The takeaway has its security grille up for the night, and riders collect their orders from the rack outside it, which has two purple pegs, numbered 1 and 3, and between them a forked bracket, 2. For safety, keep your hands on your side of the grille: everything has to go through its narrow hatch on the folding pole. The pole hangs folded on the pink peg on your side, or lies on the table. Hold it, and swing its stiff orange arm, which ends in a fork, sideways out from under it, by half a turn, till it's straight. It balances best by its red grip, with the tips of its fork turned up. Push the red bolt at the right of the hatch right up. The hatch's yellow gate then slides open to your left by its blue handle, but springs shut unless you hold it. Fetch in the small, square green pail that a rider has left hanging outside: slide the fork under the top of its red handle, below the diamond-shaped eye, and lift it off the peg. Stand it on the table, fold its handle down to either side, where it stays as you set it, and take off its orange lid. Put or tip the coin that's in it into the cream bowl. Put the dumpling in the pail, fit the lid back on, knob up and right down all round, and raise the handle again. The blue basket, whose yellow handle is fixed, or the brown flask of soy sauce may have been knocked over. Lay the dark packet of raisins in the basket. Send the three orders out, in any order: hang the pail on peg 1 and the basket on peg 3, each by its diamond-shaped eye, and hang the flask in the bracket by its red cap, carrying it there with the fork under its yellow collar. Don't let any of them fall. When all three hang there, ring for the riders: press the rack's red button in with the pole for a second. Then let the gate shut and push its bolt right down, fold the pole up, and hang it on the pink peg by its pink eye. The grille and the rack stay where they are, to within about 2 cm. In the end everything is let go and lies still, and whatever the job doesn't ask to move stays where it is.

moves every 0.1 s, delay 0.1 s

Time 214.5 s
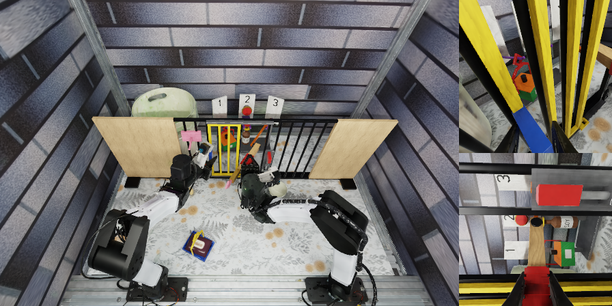C551 R518674385504503600503600497023 L480675390550521584582517446034

R481507458493484487490 L485498498502494502500
R479504456491483481490 L485498498502494502500
R478500456489481477490 L485498498502494502500
R481500457489478474490 L485498498502494502500
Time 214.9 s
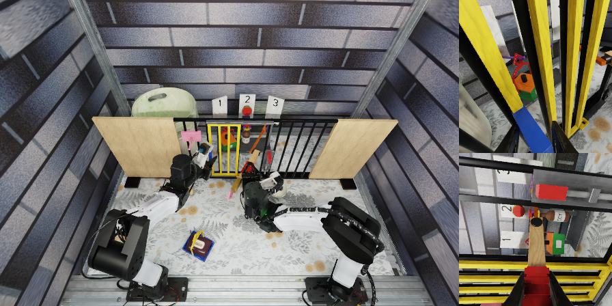C551 R517674376500508600512599492023 L480675390550521584582517446034

R481503456488474472490 L485498498502494502500
R477512460487468470490 L485498498502494502500
R471519463486464469490 L485498498502494502500
R468523468485462469490 L485498498502495502500
